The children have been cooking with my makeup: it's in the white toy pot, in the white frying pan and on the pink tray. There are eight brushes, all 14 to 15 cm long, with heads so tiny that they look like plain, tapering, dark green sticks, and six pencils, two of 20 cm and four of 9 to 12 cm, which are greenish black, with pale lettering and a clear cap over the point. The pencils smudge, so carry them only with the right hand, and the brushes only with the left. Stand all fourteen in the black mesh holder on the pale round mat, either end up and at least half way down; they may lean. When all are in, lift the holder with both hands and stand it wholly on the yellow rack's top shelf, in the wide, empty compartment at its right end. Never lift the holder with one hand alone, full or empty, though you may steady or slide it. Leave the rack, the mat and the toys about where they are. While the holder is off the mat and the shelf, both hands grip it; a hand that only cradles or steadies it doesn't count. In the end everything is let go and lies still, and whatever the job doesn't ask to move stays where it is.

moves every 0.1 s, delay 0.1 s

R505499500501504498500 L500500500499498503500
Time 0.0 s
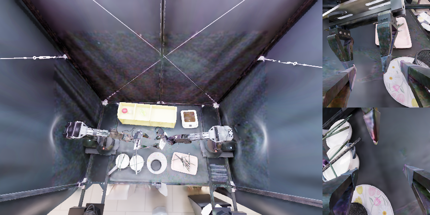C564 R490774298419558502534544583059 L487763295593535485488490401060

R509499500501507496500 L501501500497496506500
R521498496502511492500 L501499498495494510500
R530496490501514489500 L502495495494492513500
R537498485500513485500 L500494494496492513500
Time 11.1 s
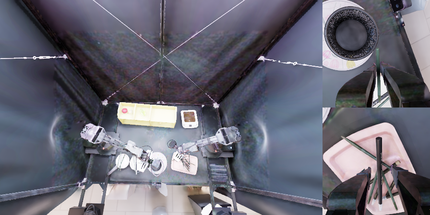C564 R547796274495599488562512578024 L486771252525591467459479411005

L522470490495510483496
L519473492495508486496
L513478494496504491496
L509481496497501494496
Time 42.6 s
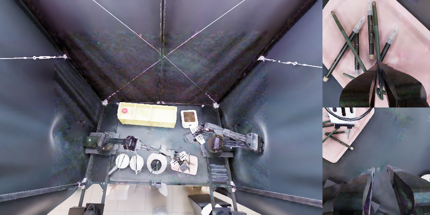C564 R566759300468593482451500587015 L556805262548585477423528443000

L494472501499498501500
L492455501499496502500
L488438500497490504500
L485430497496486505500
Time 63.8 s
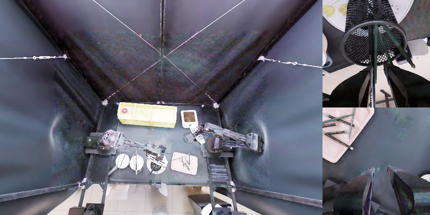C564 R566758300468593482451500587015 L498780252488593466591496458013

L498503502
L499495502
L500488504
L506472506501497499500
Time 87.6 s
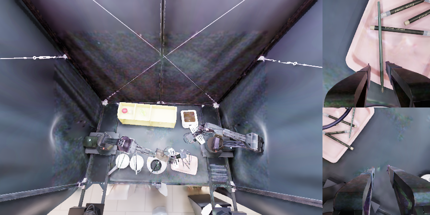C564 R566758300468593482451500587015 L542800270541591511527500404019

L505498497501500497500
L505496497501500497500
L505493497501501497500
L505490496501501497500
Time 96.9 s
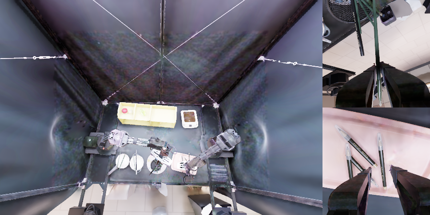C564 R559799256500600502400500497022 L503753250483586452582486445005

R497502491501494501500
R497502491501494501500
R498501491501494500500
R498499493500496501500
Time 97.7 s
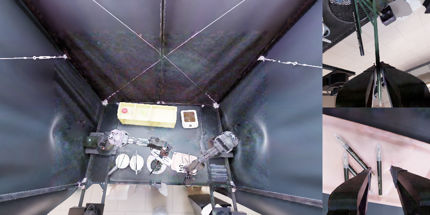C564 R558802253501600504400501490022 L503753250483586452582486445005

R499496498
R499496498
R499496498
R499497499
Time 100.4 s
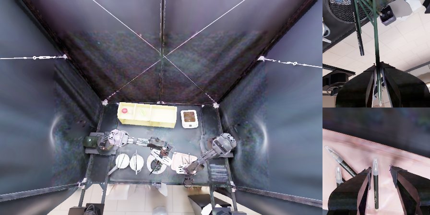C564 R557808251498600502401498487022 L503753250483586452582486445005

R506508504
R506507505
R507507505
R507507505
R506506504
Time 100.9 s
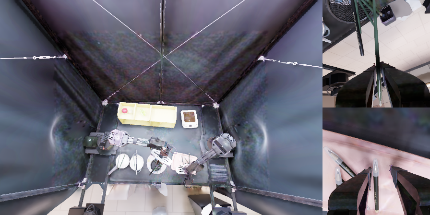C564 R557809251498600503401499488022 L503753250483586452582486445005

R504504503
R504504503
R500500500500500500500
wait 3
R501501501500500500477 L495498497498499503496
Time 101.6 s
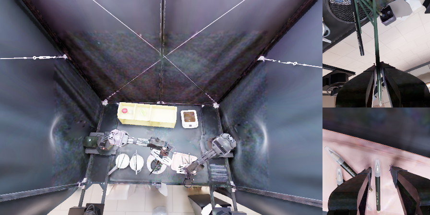C564 R558809252498600503401499488022 L503753250483586452582486445005

R501501501500500500477 L490495496496497506496
R501500500500500499490 L483495493493494510496
R501500500500500499495 L478497493490491512496
R501496500500500500495 L479513493490491512496
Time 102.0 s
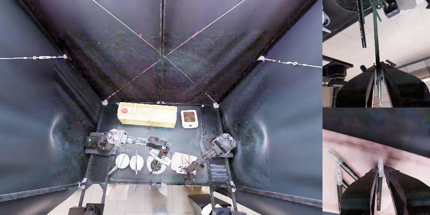C564 R557809252498600503401498488005 L498751249478582447586490450004

R500491500500500500495 L482527494492492511496
R499481500 L492537499495495507496
R497472498498500501495 L500541504497498503496
R493471496497500502495 L503534506
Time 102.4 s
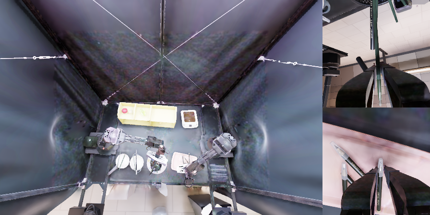C564 R559805253501600504401501488005 L493761247475574438590495458005

R485467495493500502495 L505536508
R478462495489501501495 L505540508
R477466497490502501495 L504536507
R478470498490503502495 L504532506
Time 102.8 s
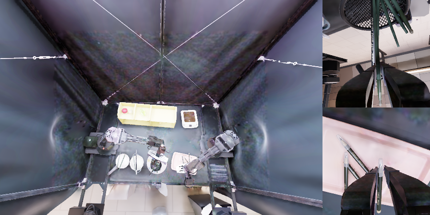C564 R556797251501600497401501487005 L495770250476574437591494458005

R480472497490502502495 L503529506
R484478497493501502495 L502526505
R488485498496501503495 L501522504
R492491498498501503495 L500516502
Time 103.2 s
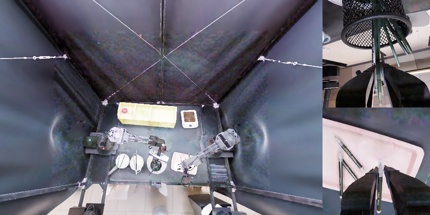C564 R552791252502599489401501490005 L497777252476574437591494459005

R492491497498500503495 L500512501
R493492498498500502495 L499510501500501502514
R493492498498500502495 L499509501500501502509
R494494499 L499509501500501501506
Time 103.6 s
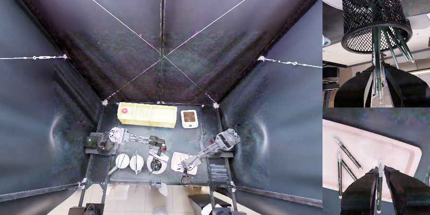C564 R552790251501599489401500489005 L497778252476574437591495459010

R496496500 L500508501
R497498500 L499506500
L499504500
hold
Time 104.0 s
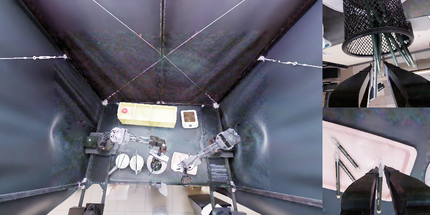C564 R550789251500599488401499489005 L497779252475574437591495458014

hold
L501495504
L503488507
L498476510503500500500
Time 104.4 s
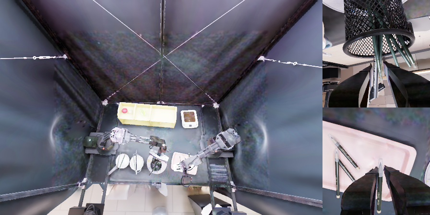C564 R550789251500599488401499489005 L496779253474573437590496457014

L495465511506499498500
L495467507505499497500
L489465503507499495509
L480466501510499495509
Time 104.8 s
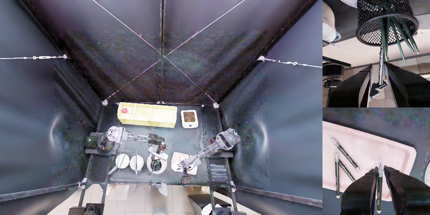C564 R550789251500599488401499489005 L494772256474577441591499458015

L473463498512500495506
L467469496514500495500
L463474497516500496500
L468480498514500496500
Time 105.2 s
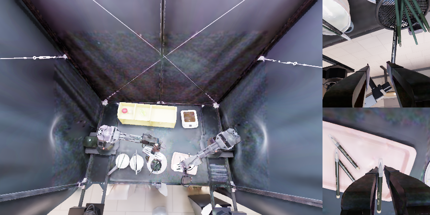C564 R550789251500599488401499489005 L486762257479586453592501460022

L466487498516500496500
L462493499518500495500
L470496498514500496500
L471504498513500496500
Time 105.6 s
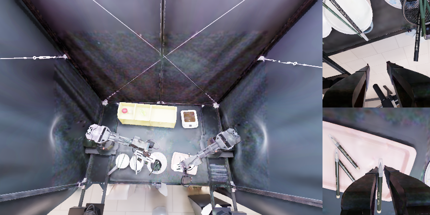C564 R550789251500599488401499489005 L474758257483594470592504461022

L469514501515499496500
L471515500514500496500
L470519498514501496500
L470524500515500496500
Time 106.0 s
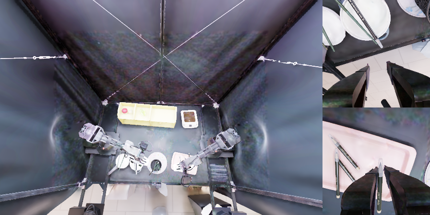C564 R550789251500599488401499489005 L463762257486598485592507463022

L470526500515500496500
L469527500515500496500
L469527500516500496500
L469527501516500496500
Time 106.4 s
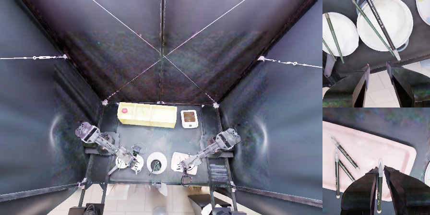C564 R550789251500599488401499489005 L453771257490599503593510466022

L469528501516501496500
L469528502515501496500
L469528501515501496500
L470527502515501496500
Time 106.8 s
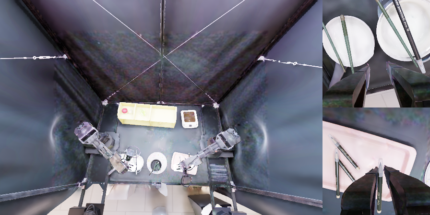C564 R550789251500599488401499489005 L442781257494598520594512469022

L473525502514501497500
L478522502513501497500
L482519502511501498500
L485516502509501498500
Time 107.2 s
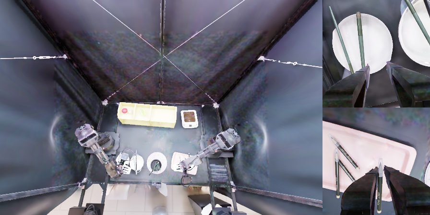C564 R550789251500599488401499489005 L432789257498594535595513471022

L488513502507501498500
L490511502506501499500
L492510502506501499500
L493509502505500499500
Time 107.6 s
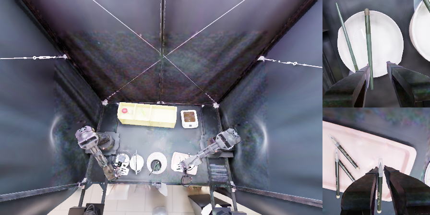C564 R550789251500599488401499489005 L429792257499592540595514472022

L493508502505500499500
L493508502505500499500
L493508502505501499500
L495506502504501499500
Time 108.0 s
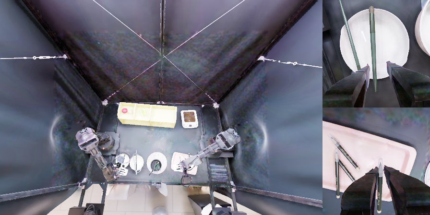C564 R550789251500599488401499489005 L427795257499590543595514473022

L497503502
L499503502
L499502502
L498502502
L499502502
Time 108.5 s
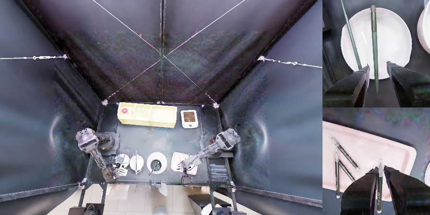C564 R550789251500599488401499489005 L426795257500590544595514473022

L499502502
L499501502
hold
hold
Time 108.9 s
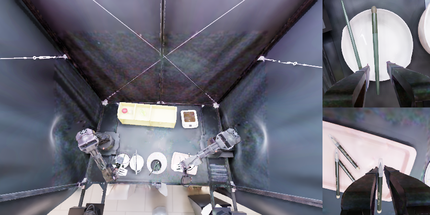C564 R550789251500599488401499489005 L426795257500589545595514473022

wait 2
R495490499497501500495 L499505500
R489479499493501500495 L498510501
R482469499489501500495 L498512501
R479463498487501500495 L497511501
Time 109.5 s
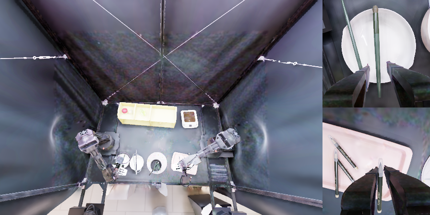C564 R547784250501598481401499490005 L425798258500589546595514473022

R478460498487502500495 L497510501
R486472498491501500495 L498507500
R485472497491501500495 L499506501
R483467496489501500495 L500507501
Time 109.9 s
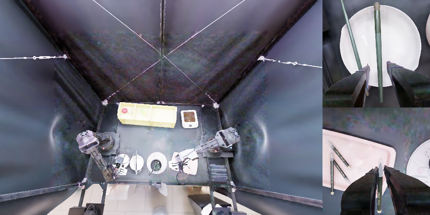C564 R541775250501596470400499492005 L424800258500589546595514473022

R480463496487501500495 L500508501
R485474498491501500495 L499506501
R484475498490501499495 L500503500
R481472495487500499495
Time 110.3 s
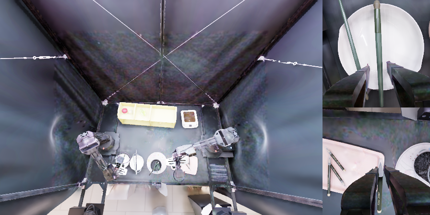C564 R535764250501591459400498493005 L424803259500589546595514473022

R478469497486501500495
R473473497483502500495
R468477496480502499495
R464479496478502499495 L500500500499500500478
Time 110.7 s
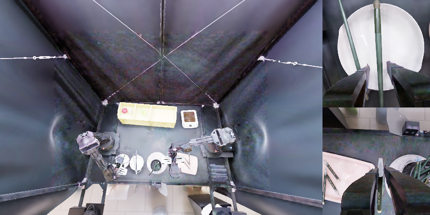C564 R526755248501581441400498495005 L424803259500589546595514473022

R462480496477503499495 L500500500499500500478
R463485495477502499495 L500500500500500500490
R463489494476502499495 L500499500500500500494
R464494494476502499495 L500493498500500500494
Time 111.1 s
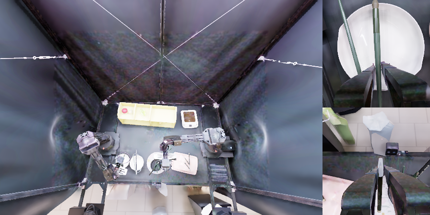C564 R514751248500565424400499499005 L424803259500589546595514473007

R463497495476502499495 L500486497500500500494
R468509497479502500495 L506475495497499501494
R474520498482502500495 L512468492493499500494
R482517499488501500495 L513473493493498500494
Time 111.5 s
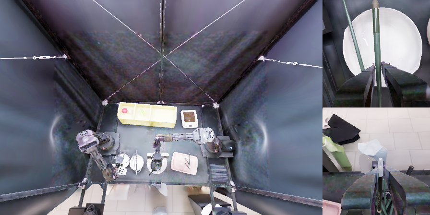C564 R502755247500543410400501501005 L425798259499589545595514473007

R490520502493501500495 L519474493490497500494
R496523506496500501495 L527472492487497500494
R498527508 L530471492486496500494
R501529509 L532470492485495500494
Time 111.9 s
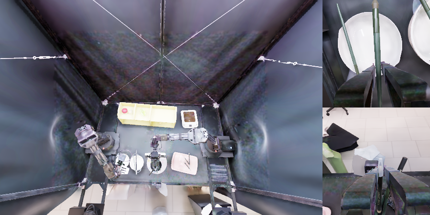C564 R498764248499536407400500501005 L431789257498594535596512474007

R502529509 L533469491484496500494
R502527508 L532470492485496500494
R502522507 L533469492485496500494
R502517506 L533468491485496500494
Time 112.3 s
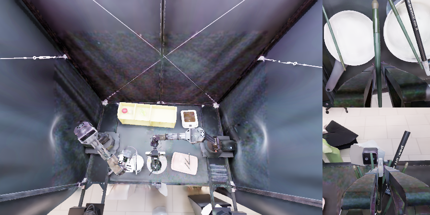C564 R498774251499535406400500501005 L441780256495598519597509476007

R502514504 L533469492485496499494
R503510502 L531470493485496499494
R503506501 L528471493486496499494
R503503501 L525474493488497499494
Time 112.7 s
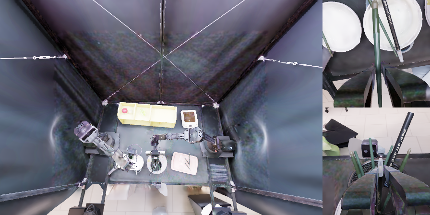C564 R498780253499535406400500501005 L450771254494600503598507480007

R502502501 L521478494490498499494
R502501501 L518483495492498499494
R502499500 L516485496494499499494
R502498500 L514488496495499499494
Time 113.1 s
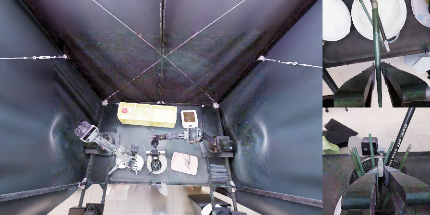C564 R498781253499535406400501501005 L456765253493599492598505482007

R502498499 L513489497495499499494
R502498499 L512489497495499498494
R502498500 L512489497496499498494
R502498500 L512489497496500498494
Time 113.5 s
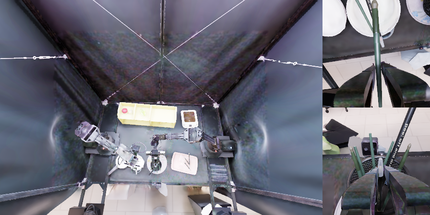C564 R498782253499535406400501501005 L459763252493599488598505483007

R501497500 L510490497496500499494
R500497500500501501514 L509492498497500499494
R500497500500501501510 L507494498
R500497500500500501507 L506495498
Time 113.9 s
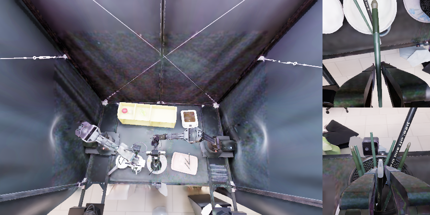C564 R499782253499535406400502502011 L460762252493599486599505483007

R499496500 L505495498
R499497500 L505495498
R499497500 L504496499
R499498501 L503497500
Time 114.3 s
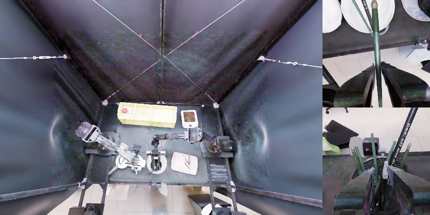C564 R499781253499534406400501502015 L461761252494599485598504483007

hold
hold
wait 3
R499495506
R500491511
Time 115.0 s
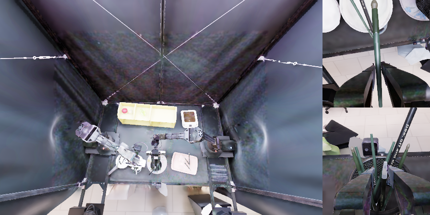C564 R499781253499534406400501502015 L462760252494599484599503483007

R508482517502500499500
R516476520505501499500
R514482513504501499500
R525496507507500498507 L506495498497499500494
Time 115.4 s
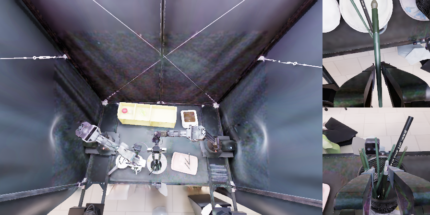C564 R501774259497537407400499502015 L462760252494599484599503483007

R536506504510500496507 L511491498494498500494
R540507503512500497500 L514489498493498501494
R541514503512500498500 L520487497490497501494
R541520503512500498500 L526486496488497501494
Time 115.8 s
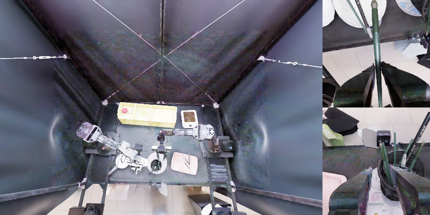C564 R511772262497548412400499503021 L465757251494597477599502484007

R543524502512500497500 L529485496486496501494
R531520500509499497500 L520489497490497501494
R532521499509499497500 L520491496490497500494
R537523500510499497500 L523492494488497501494
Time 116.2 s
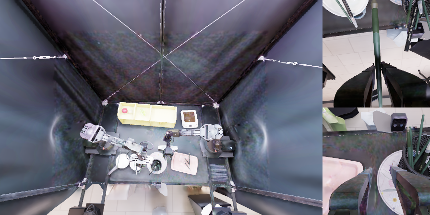C564 R523777264496560420400499504021 L475753250495593463599501488007

R543525500511499497500 L529491494486496501494
R532521499508499497500 L521492496489497500494
R533522499509499497500 L521496496489497500494
R537525501510499497500 L524498494487497500494
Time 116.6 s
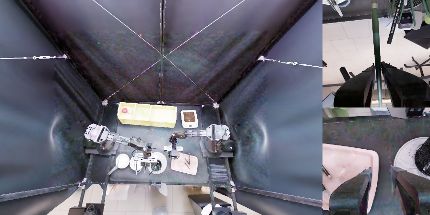C564 R533781265495568427400498505021 L482752249495588452600500491007

R543527501512499496500 L529500495486496501494
R533522500508499496500 L521498497490496500494
R534522500508499496500 L519503497490497500494
R539525502510499495500 L521508495489497500494
